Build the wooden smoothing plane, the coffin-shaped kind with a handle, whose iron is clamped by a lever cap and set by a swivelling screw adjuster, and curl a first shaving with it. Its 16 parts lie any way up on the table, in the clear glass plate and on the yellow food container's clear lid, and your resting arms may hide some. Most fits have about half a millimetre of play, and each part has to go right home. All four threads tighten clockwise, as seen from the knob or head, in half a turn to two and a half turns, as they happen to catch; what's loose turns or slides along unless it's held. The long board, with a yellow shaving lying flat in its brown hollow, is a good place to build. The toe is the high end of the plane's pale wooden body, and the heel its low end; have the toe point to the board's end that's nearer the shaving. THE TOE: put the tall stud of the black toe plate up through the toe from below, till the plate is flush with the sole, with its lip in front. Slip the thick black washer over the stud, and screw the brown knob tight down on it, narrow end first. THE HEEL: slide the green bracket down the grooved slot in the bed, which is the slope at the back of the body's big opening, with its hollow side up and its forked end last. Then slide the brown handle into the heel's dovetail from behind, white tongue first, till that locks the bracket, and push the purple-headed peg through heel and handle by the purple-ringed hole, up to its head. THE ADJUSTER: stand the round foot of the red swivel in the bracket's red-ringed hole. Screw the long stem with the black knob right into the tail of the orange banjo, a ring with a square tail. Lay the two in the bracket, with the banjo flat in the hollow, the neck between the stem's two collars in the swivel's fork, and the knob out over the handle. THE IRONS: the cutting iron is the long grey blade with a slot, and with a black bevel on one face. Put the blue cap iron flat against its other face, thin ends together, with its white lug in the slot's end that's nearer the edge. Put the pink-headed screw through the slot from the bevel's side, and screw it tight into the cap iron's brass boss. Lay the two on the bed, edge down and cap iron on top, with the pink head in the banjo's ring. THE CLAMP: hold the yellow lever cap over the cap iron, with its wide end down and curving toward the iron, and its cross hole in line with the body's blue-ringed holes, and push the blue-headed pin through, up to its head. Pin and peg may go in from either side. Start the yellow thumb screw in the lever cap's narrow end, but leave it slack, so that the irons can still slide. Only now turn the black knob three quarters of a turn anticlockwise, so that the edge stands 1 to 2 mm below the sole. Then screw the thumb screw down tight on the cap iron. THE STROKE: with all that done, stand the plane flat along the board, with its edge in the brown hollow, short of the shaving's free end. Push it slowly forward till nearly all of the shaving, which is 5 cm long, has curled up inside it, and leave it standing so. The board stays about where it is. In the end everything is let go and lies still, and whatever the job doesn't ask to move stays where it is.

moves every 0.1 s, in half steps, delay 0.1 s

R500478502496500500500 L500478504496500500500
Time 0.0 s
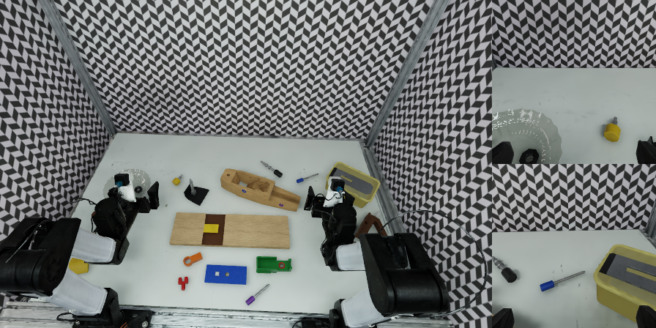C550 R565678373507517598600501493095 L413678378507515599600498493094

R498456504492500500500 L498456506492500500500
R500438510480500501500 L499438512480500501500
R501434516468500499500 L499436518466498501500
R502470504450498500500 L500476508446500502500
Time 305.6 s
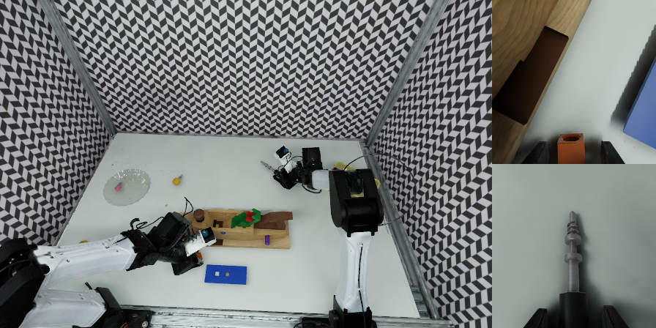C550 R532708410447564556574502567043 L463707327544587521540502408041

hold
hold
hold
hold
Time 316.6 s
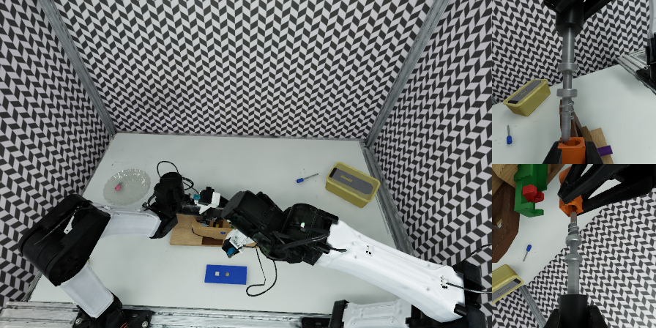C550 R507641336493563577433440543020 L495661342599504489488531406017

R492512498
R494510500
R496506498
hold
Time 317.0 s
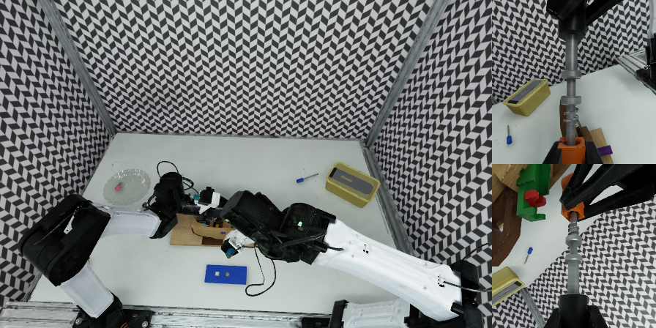C550 R507643336493565576432441544020 L495661342599504489488531406018

hold
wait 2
R500504502
R498506504500498502490
R496510504
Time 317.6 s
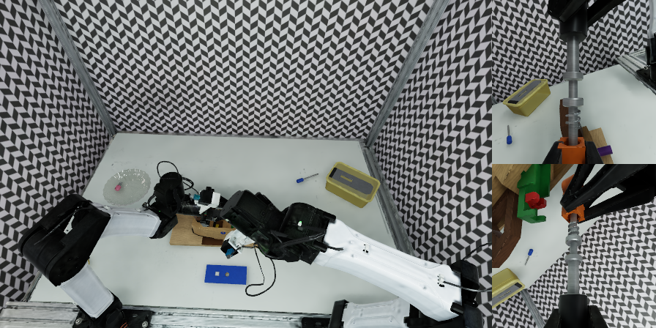C550 R506643336492565576433441544020 L495661342599504489488531406018

R496508504
R494506502
R494506502
R494508502
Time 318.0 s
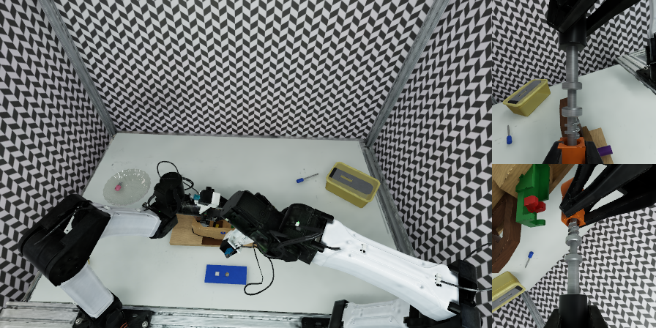C550 R506644337492565576434440544020 L495661342599504489488531406018

R494508504
R496506504
R498506502
R498504500
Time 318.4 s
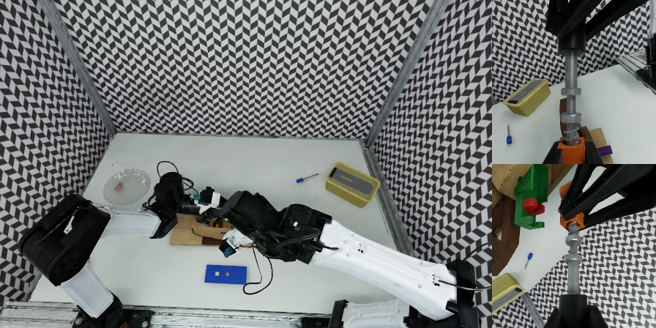C550 R505645337492565576434440544020 L495661342599504489488531406018

hold
hold
hold
R498502500500498498509
hold
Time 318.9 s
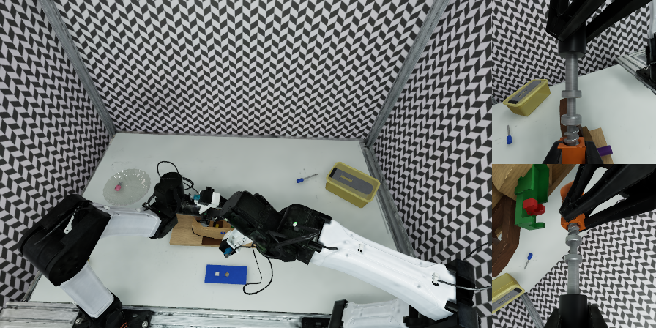C550 R505645337492565576433440544020 L495661342599504489488531406018

hold
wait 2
R498500500498498502500
R498500500496496502500
R498500498492494506500
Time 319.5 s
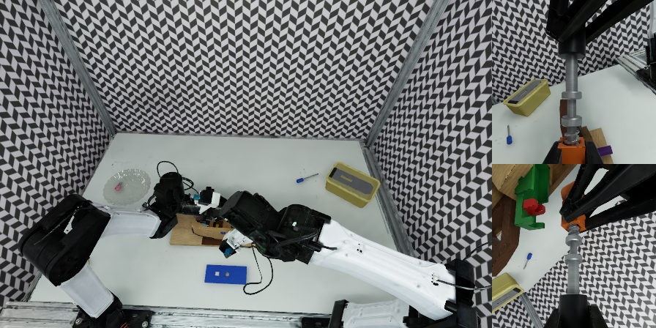C550 R505646337491565575433441544020 L495661342599504489488531406018

R498500498488490509500
R498498496486488509500
R498498494484484511500
R496496490484482511500
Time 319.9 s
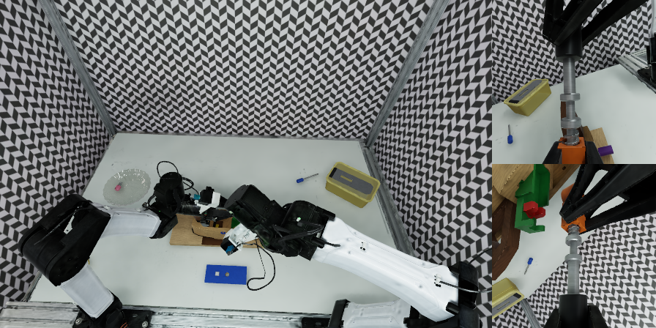C550 R506646339487568572433440545020 L495661343599504490489531405018

R493498488482480511500
R491496486482480511500
R491496484482480511500
R491494484480480511500
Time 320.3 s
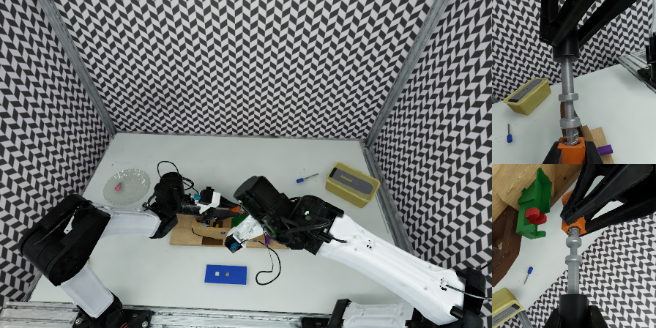C550 R506647339481572567433440545020 L495662343599505490489530405018

R491494482481478513500
R491494480481478513500
R491494480481478513500
R491494480481478513500
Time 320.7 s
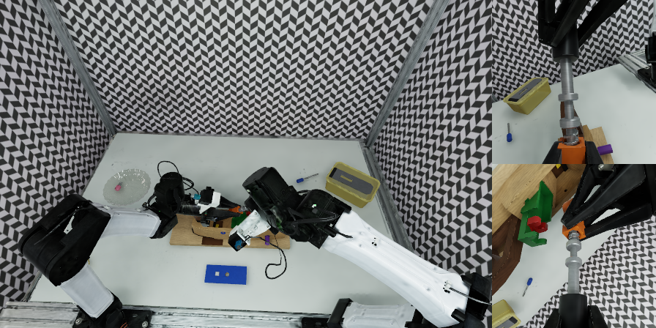C550 R506647339473575560433440545020 L495662343599505490489530405018

R491494478481478513500
R491492478480478511500
R491492478480478511500
R491494478478478511500
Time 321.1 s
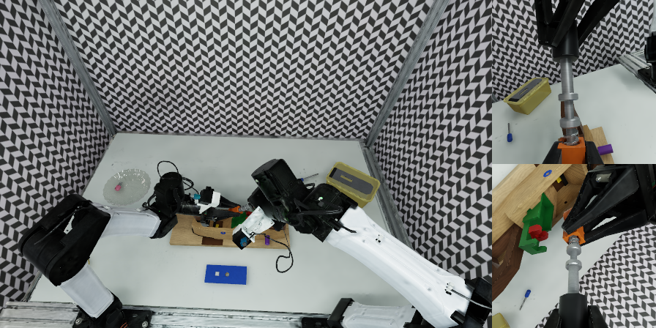C550 R505647339465578552433440544020 L495662343599505490489530405018

R491494478478480511500
R491496478478480511500
R491496478480480511500
R491496478481478513500
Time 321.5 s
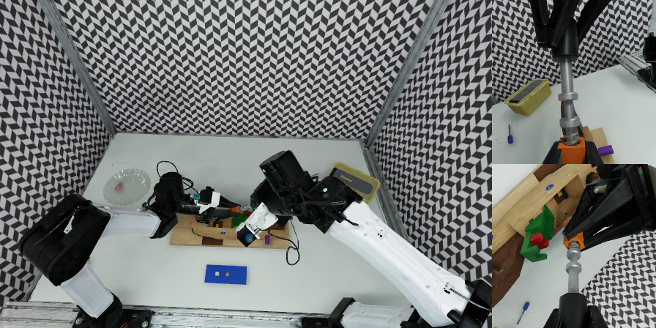C550 R505647339459580544433440545020 L495661343599504490489531405018

R491496478479478513500
R491494476480480511500
R491494476482482509500
R491494476486486507500
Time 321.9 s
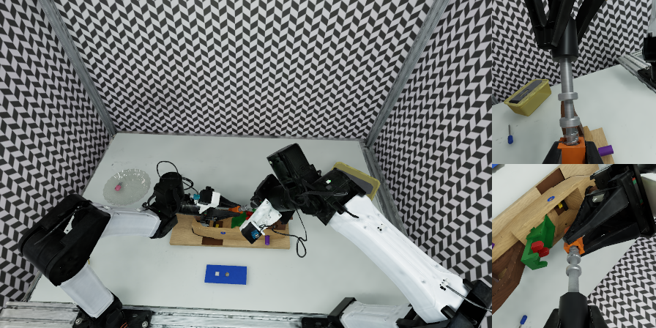C550 R505647339453580537433440544020 L495661343599504490489531405018

R491494478488488505500
R491494478490492504500
R491494478492492504500
R493496480492494504500
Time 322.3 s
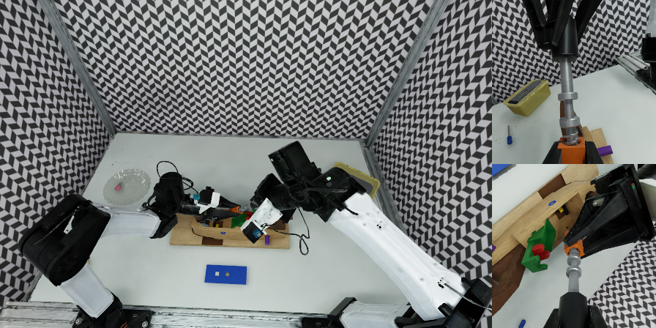C550 R505647339452580534432441544020 L495661342599504489488531406018

R495496482492494504500
R495496486494496502500 L500502504
R498496490 L500502506
R498498494 L500502506
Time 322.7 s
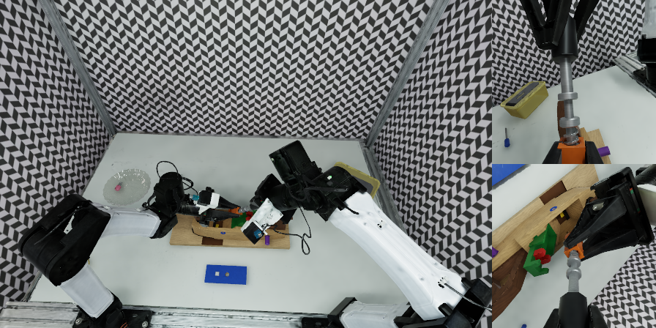C550 R505646337450581532433441544020 L495661342599504487487531406018

R500500494 L500504506
L500504506
L500504506
L500504506
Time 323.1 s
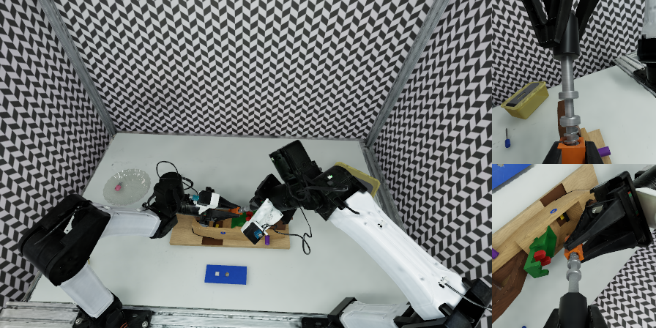C550 R504646337450581531433441544020 L495661342599504487487532406018

L500504504
L500504504
hold
hold
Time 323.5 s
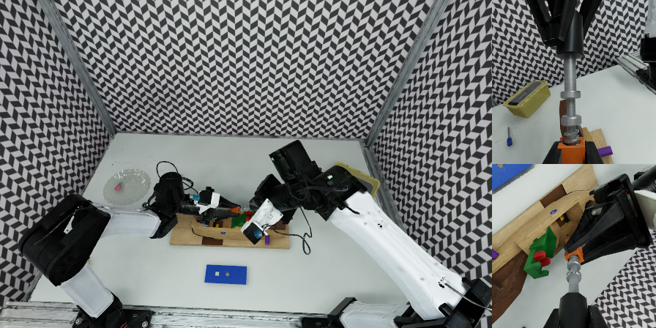C550 R504646337449581531433441544020 L495661342599504489488532406018

hold
hold
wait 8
R502502502500500500490
hold
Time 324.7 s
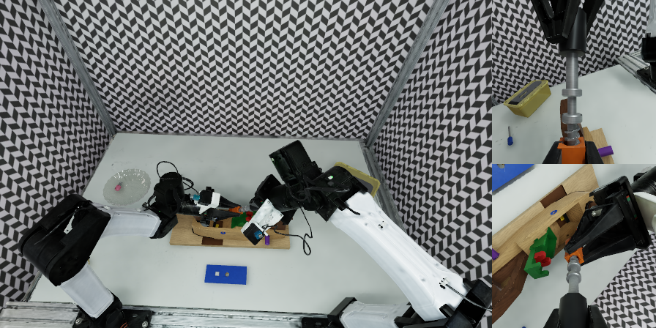C550 R504646337449581531432441544020 L495661342599504489488531406018

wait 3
R500502502
R498504502
R498504502477538515490
R498504502451576530490
R498502502432606543490
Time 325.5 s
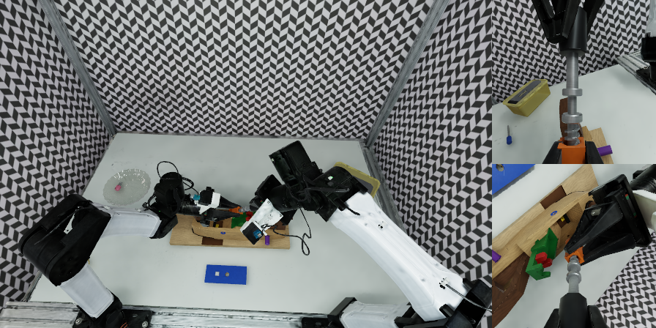C550 R505646336449581530441442556020 L495662342599505489488531406018

R498502504422624549490
R494502504442594539490
R494502504463560526490
R494502506457570528490
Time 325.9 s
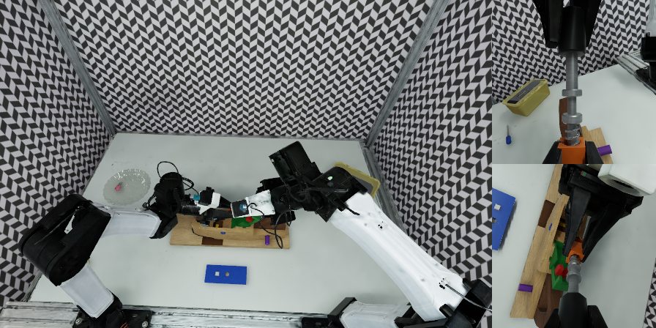C550 R505647336449581530485457589020 L495662342599505489488530406018

R492500506444592539490
R492500506428616547490
R492500506420628552490 L500496500
R490502506442596539490
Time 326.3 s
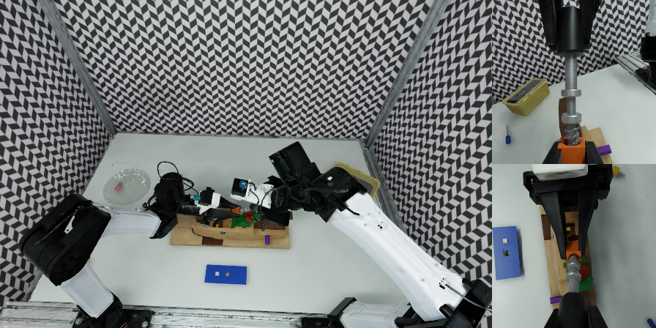C550 R505647336449581530534487593020 L495662342599505489488530405018

R488504509463560526490
R488504509459570530490
R490502508444592539490
R490502510430616547490 L500496500
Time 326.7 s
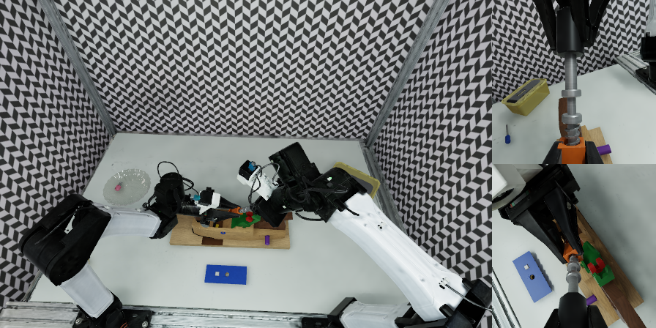C550 R505648336449581531566513574020 L495662342599505489488530405018

R490502510422628551490 L502496500
R488502511442596539490 L502496500
R489504513465560526490 L500496500
R491504512463564526490 L500496502
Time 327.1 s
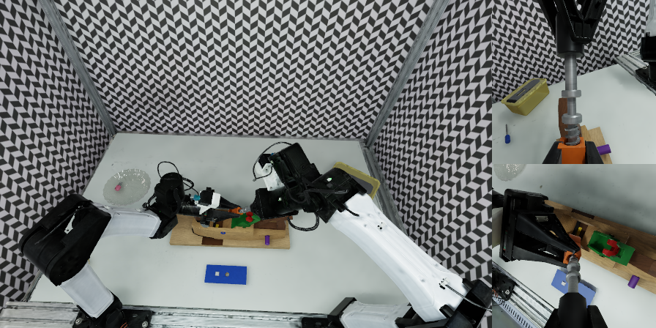C550 R505648336449580531586544527020 L495662342599505489488530405018

R491504512451580532490 L500496500
R491504512440598539490 L500496500
R493504512434608541490 L500496500
R492506510430612543490 L500496500
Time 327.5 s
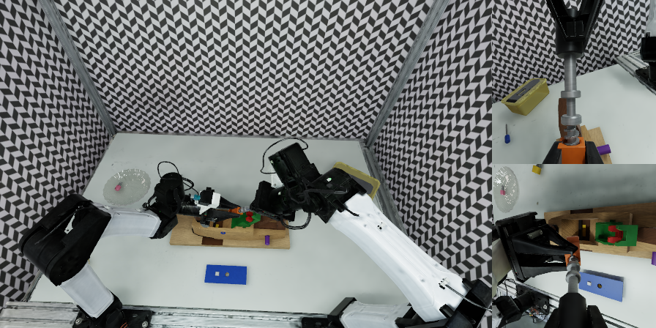C550 R505648336449580531579558481020 L495662342599505489488530405018

R494506510428614543490
R494508510428616543490
R494508510428616543490
R496508510447586530490
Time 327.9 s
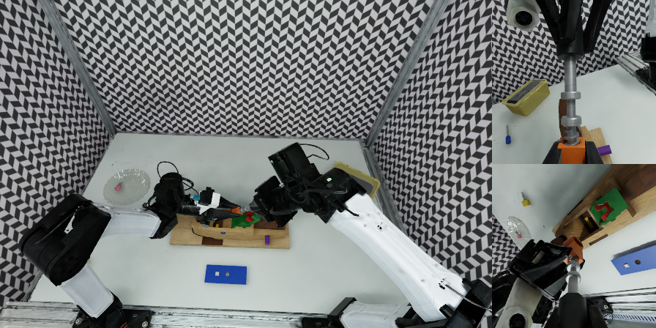C550 R504647335449580532540555427020 L495662342599504489488530405018

R496508510467554517490
R496508508482528509490
R496508508492516502490
R496508508496510500490
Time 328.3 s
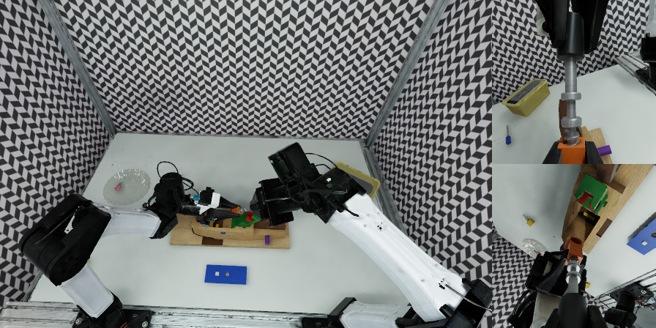C550 R504647336449580532519547414020 L495662342599504489488530405018

R496508508498506498490
R498508508
R498508508
R500504506
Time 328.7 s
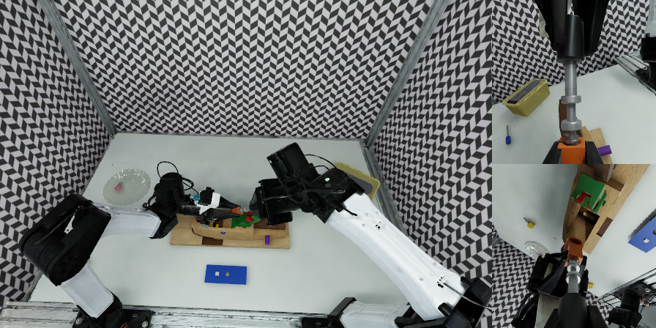C550 R503648336449580531517545412020 L495662342599504489488530405018

R500504504
R500502504
R500502504
R500502504
hold
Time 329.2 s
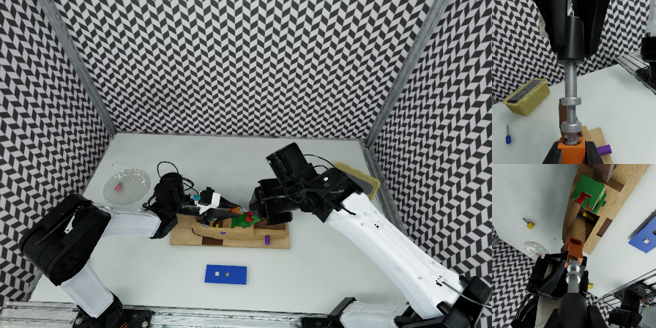C550 R503648336450580531517545412020 L495662342599505490489530405018

hold
hold
R500500500
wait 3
R500498500500500500540
R500498500500500500540
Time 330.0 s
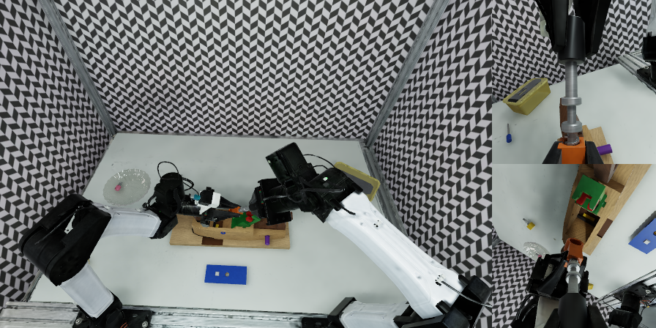C550 R503648336450581531518545412033 L495662343599505490489530405018

R500498500500500500532
R500492498502500502507
R500490498
R500490500
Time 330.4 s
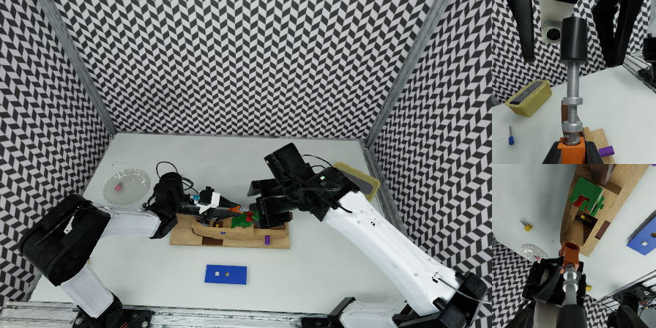C550 R503649336451582530518544412065 L495661343599504490489532406018

R502490500
R502490500
R504490502 L500504500
R508492504502502504500
R506494504526466489500
R504496502547428474500
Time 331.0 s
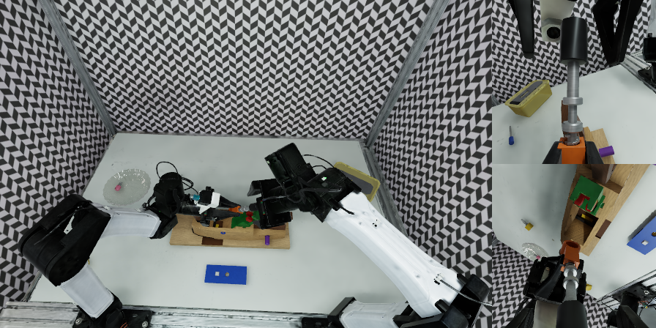C550 R503648336450581531521546414065 L495661343599504490489532406018

R502500504564400461500
R502502504574386455500
R502502504578378453500
R502502504580374450500
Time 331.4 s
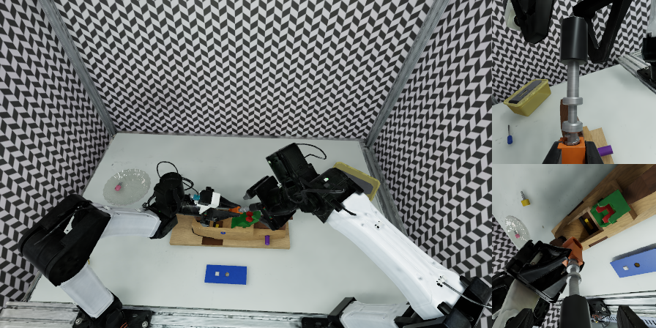C550 R504648336449580532566560455065 L495662342599504490489531405018

R502502504582372450500
R500502504584370448500
R500502504584370448500
R500502504584370448500
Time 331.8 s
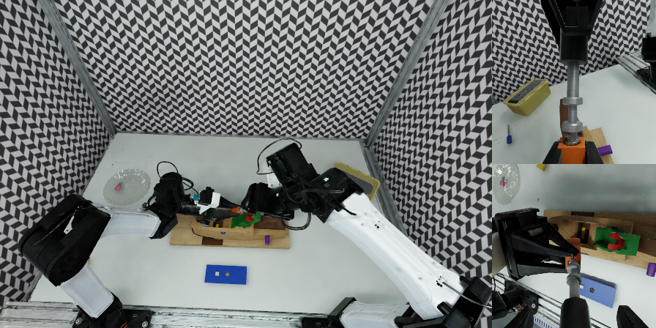C550 R504648337449580531586544526065 L495662342599504490489531405018

R500502504584370448500
R500502504584370448500
R500502504584370448500
R500502504582370448500
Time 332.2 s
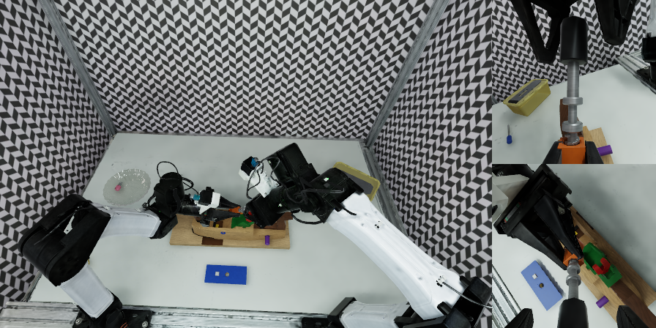C550 R504648337449580531555503583065 L495662342599504490489531405018

R500502504582372448500
R500502504582372450500
R500502502582370450500
R500500502582370450500
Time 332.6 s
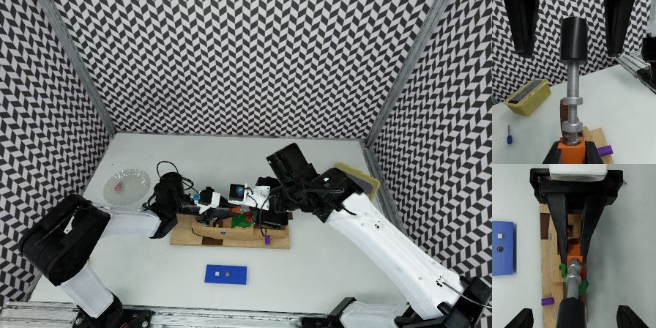C550 R504648337449581531492460591065 L495661342599504490489531406018

R500502502582370448500
R500502502582370450500
R500502502559406465500
R500502502535442478500
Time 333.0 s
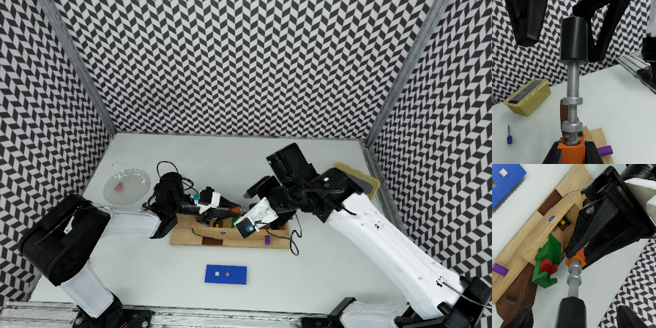C550 R503648337450581531435441549065 L495661342599504490489531406018

R500500502518472491500
R498502502508486498500
R498502502502494500500
hold
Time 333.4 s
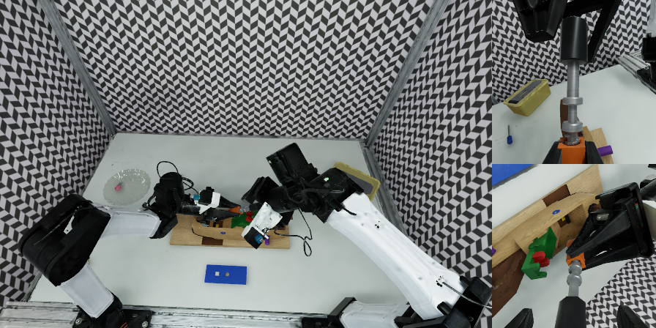C550 R503648337450581531427442536065 L495661342599504490489531406018

hold
hold
hold
hold
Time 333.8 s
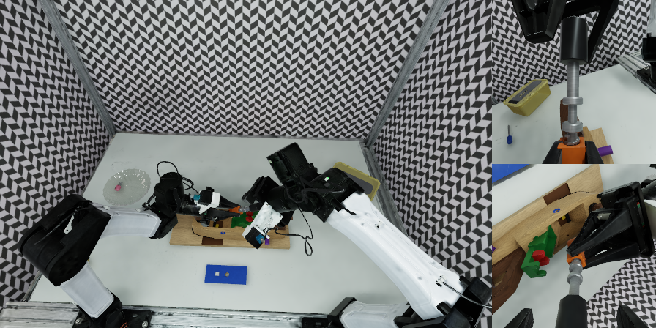C550 R504648337450581531427441535065 L495661342599504490489531406018

hold
hold
hold
hold
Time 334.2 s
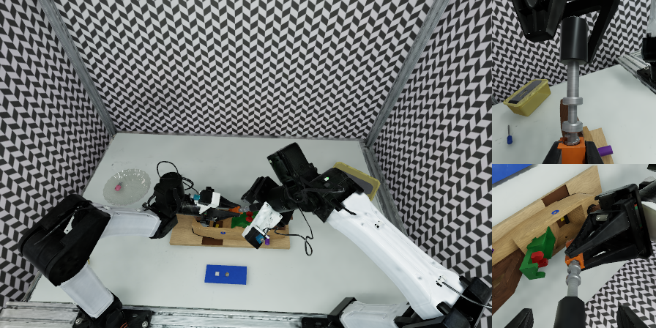C550 R503648337449580530427441535065 L495661342599504490489531406018

hold
R502502500500502500460
R502502500500502500460
R500500502500500500460
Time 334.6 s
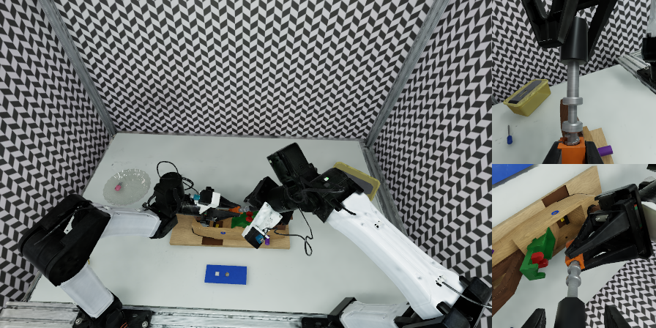C550 R503648337449581530428441536025 L495661342599504490489531406018

R500496502500500500474
R500496502502500500481
R500496502502500500481
R500496502502500500481
R498498502
R496502502
R496502502479536515490
R496502502455572528490
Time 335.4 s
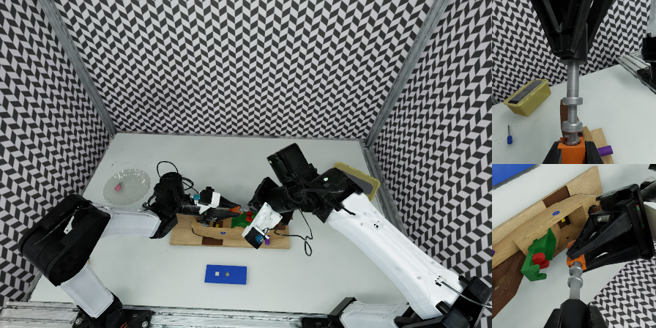C550 R503648337449581530430441539020 L495661342599504490489531406018

R496502502436602541490
R496502502426616547490
R498502504420624550490
R498502504418628550490
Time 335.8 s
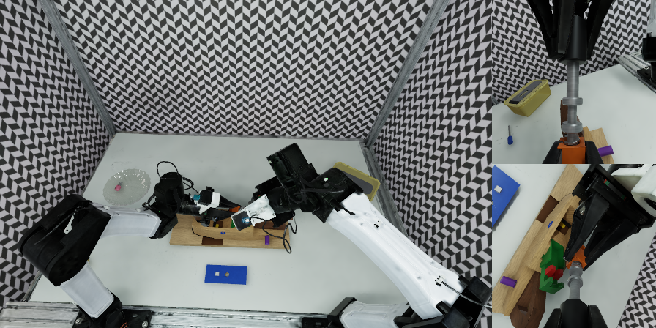C550 R503648337448580530473452583020 L495661342599504490489531406018

R498502502418630550490
R498502502416630552490
R500502504416632552490
R500502504416632550490
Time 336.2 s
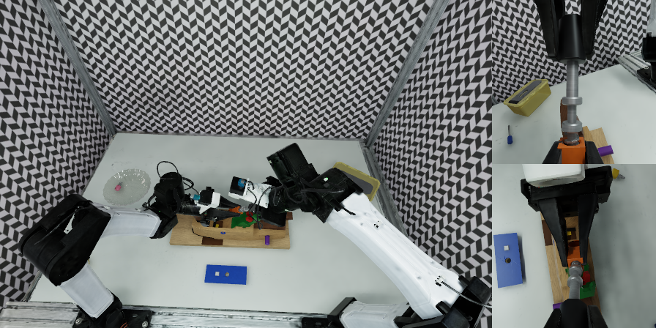C550 R503648337447579530537490592020 L495661343599504490489531406018

R498504502440596537490
R498506502463560522490
R500506504457568524490
R502506504443588533490
